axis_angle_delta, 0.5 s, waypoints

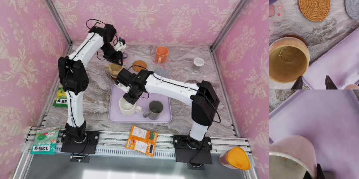R 198 35 129, 15 19 -97, 83 -55 2, 8. L 414 124 161, 6 -36 -93, -50 -82 28, 35. Camera -151 -1 841, 49 3 -87, 5 -100 0

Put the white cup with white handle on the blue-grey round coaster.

right position: -0.2 0.2 0.0; rotation: 0.84 0.54 0.00 1.0; gripper: 0.0
left position: 0.0 0.0 -0.2; rotation: 0.35 0.93 -0.14 0.3
